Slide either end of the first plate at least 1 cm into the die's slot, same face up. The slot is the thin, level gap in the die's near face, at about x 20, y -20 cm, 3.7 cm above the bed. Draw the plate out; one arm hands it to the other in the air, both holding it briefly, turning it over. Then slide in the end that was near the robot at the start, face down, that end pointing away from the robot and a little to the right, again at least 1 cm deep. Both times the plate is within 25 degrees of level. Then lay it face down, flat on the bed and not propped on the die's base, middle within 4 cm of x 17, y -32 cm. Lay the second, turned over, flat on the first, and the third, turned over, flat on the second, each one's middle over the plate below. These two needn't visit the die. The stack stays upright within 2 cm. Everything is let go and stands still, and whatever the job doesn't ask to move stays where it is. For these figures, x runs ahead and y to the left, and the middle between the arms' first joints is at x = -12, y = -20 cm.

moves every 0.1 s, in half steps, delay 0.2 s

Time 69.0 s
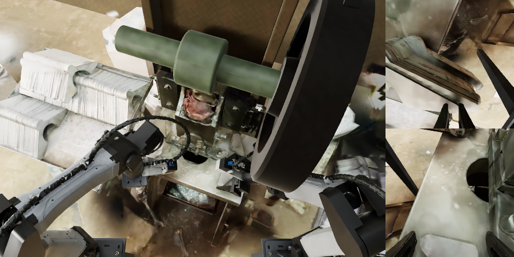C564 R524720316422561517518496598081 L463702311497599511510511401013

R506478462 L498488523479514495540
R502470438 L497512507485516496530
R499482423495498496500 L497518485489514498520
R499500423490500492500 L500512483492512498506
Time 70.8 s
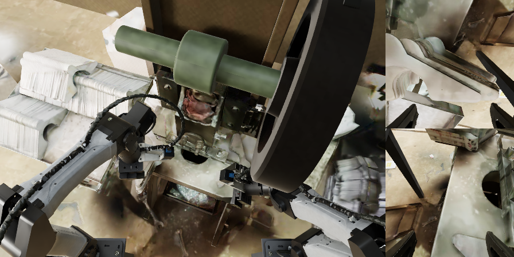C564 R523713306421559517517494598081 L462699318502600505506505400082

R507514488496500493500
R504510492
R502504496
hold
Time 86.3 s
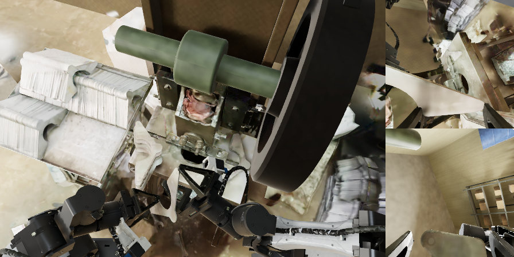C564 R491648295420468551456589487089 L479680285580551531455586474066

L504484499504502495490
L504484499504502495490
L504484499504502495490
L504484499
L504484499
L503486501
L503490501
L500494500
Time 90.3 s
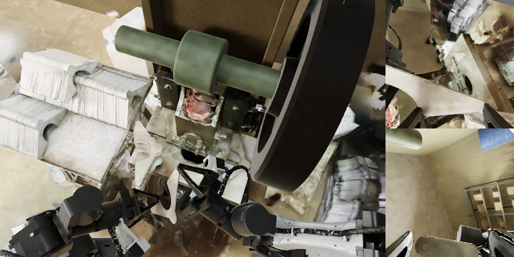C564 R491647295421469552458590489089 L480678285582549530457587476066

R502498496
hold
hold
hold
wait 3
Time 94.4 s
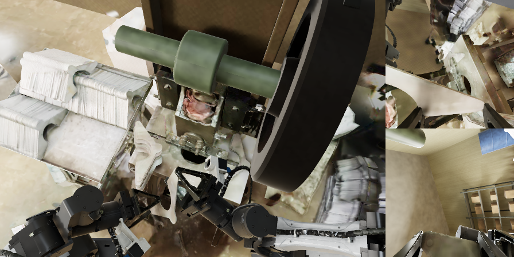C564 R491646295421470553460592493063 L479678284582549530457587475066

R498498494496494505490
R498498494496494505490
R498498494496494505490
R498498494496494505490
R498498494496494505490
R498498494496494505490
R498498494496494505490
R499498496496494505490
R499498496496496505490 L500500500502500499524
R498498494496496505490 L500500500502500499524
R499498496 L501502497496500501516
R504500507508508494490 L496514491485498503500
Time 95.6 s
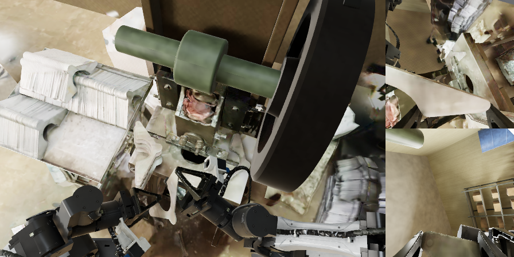C564 R490646294420469552457590488063 L480677286582547532457588480080

R505502511513512491490 L494520487481496503500
R506502513515514490490 L493524486478496503500
R507502514515516490490 L483520482476494504500
R508504516517516489490 L475516481476494504500
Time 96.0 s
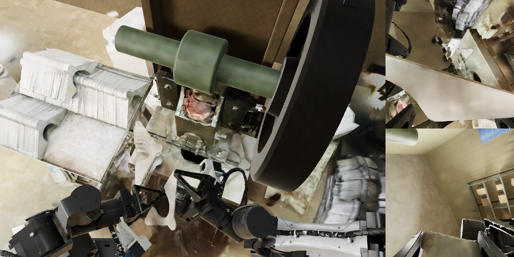C564 R490645292419468549455587481063 L481675287583544534458590486088

R508504516517518489490 L457496479478494500500
R508504516517518489490 L441484477480492499500
R507514517523520480490 L444462492492486491500
R505526518529520471490 L458450499500484483500
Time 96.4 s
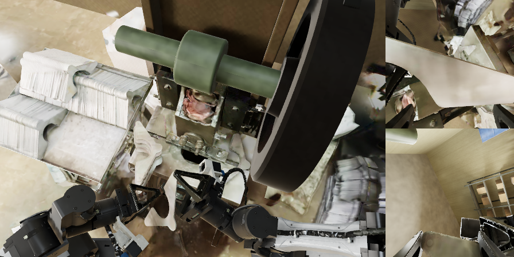C564 R490645292418468548454587481063 L478671288583541538460591488088

R503554519548522449490 L475462502500486483500
R503582522563524429490 L484472506498488482500
R507606524578524412490 L493488500488492486500
R511612524588522402490 L497502495483496490500
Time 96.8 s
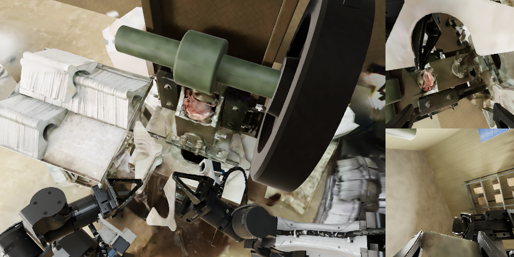C564 R489649292416472546464593489063 L471659292581528551469595498088

R519608521597516401490 L498512487478500493500
R525606519602510400490 L498518487477500494500
R533608521605506401490 L497520485475500495500
R539610519607502401490 L499522484475500495500
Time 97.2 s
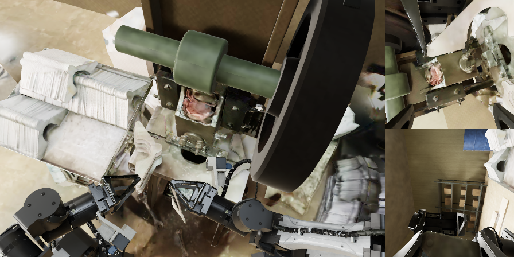C564 R491663293410491542501597522063 L471656293581524553471596501088

R551612521607496401490 L499522484475500495500
R559614523607492401490 L499522484475500495500
R570624525605484401490 L497522485475500495500
R579634524602476398490 L497524485475498495500
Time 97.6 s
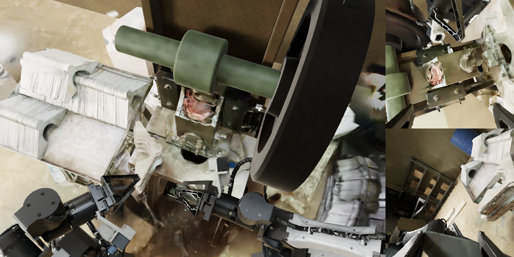C564 R495675295408508539530579554063 L471656293581524553471596501088

R592650522592464397490 L499524484475500495500
R602656519584454395490 L497524485475500495500
R604648512568442404490 L497524485475500495500
R602638501556430412490 L499524484475500495500
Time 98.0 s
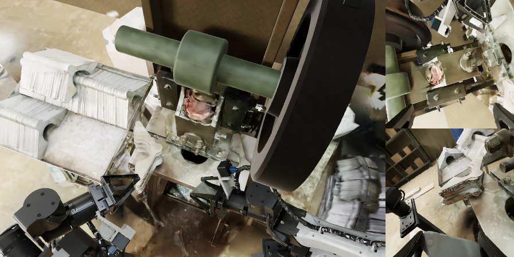C564 R507691299413531538548538579063 L471656293581524554471596501088

R590610505544430432490 L499524484475500495500
R576586509535432448490 L499524484475500495500
R554556526531442467490 L497524485475500495500
R536540539531452482490 L497524485473500496500
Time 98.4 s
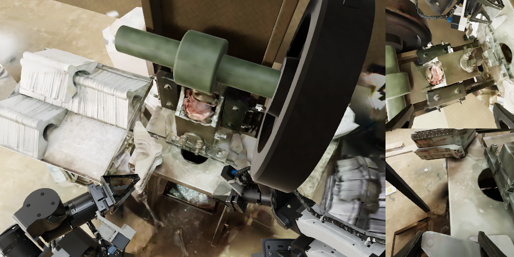C564 R522710304422556526539511592063 L471656293581524554471596501088

R524530532528462488490 L499524484473500496500
R520522525527470489490 L499524484473500496500
R511510512526474492490 L499526484473500496500
R506506506523478492490 L497526485473498496500
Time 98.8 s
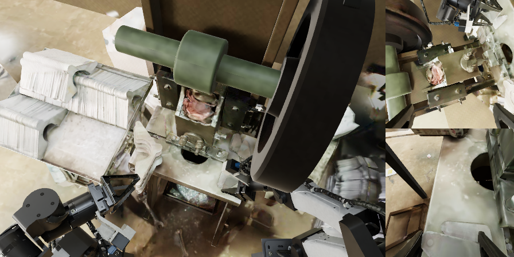C564 R528716310423561517526507596063 L471656293581524553471596501088

R508508502520482491490 L497526485473498496500
R510508501518486491490 L497526485473498496500
R510510501518486491490 L497526485473500496500
R511510502518488491490 L497526485473500496500
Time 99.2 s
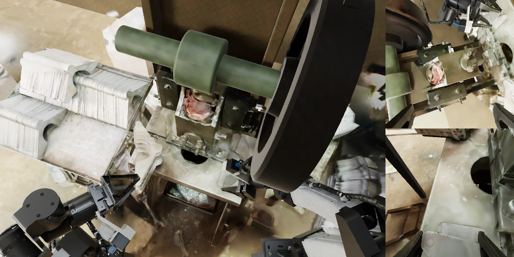C564 R528716311421560516522504597063 L471656293581524554471596501088

R511510502518488491490 L497526485473500496500
R511510502518488491490 L499526484473500496500
R511510502518488491490 L499526484473500496500
R511510502518488491490 L499526484473500496500
R510510501516488492490 L497526485473500496500
R507510500513488491490 L496528486473498496500
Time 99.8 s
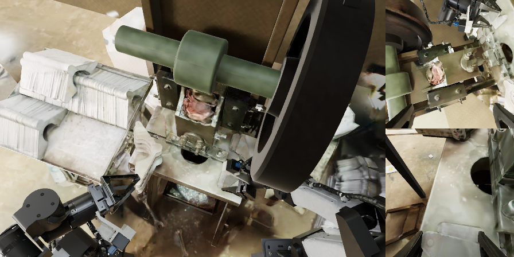C564 R528716311421560516522502598063 L471656293581524554471596501088

R506508498512490492490 L497526485473500496500
R504506499512490492490 L499526484473500496500
R503504501511492495490 L499526484473500496500
R503504501511492495490 L499526484473500496500
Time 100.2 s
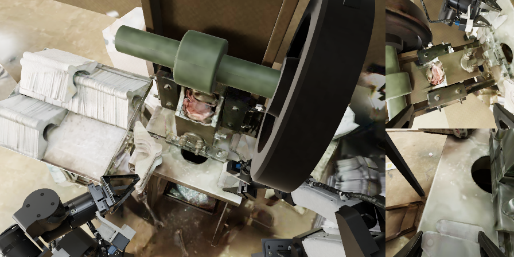C564 R529717311422560515520501598063 L471656293581524554471596501088

R503504501511492495490 L497526485473498496500
R503504501511492495490 L496526486473498496500
R503504501511492495490 L497526488473498496500
R503504501511492495490 L497526488473498496500
R503504501511492495490 L497526485473500496500
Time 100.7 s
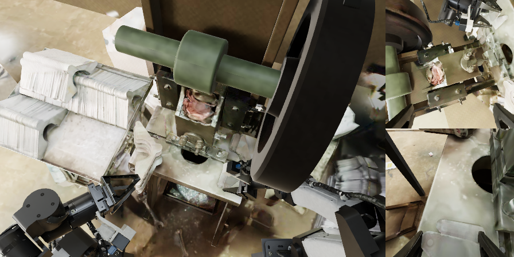C564 R529717311422560515520500598063 L471656293581524553471596501088

R503504501508494494490 L497526485473500496500
R503504501507496496490 L497526485473500496500
R504502502505498497490 L497526485473500496500
R502502503 L498526487474500498500
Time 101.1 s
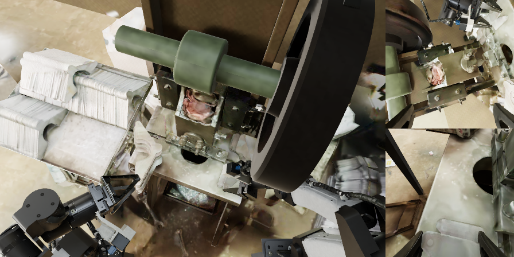C564 R529717311422561515517497599063 L471656293581524553472596501088

R502502503 L497524488478498496500
R502502503 L498520489479498497500
L498520489481498496500
L499522491480498499500
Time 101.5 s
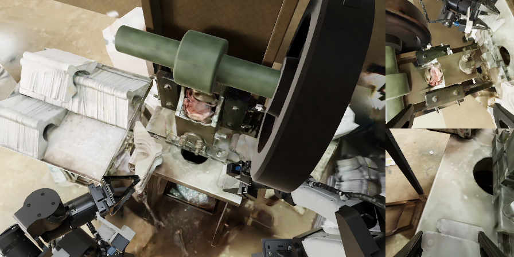C564 R529717311422561515516496599063 L471656292582524552472596499088

L497522492480498499500
R495502511 L497522492480498499500
R485502517499502498490 L497522492480498499500
R478506524 L499522491482498498500
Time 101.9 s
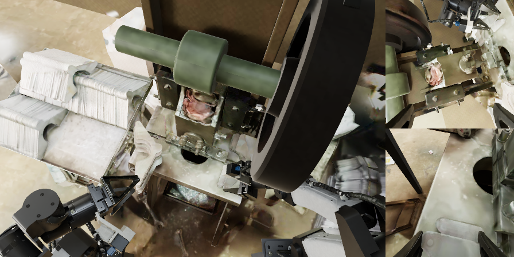C564 R529717311422561516516495599063 L471656292582524552472596499088

R472508531 L499520491482498498500
R478510522 L498518494483498497500
R486508514 L498516494484498498500
R491502508 L498516494484498498500
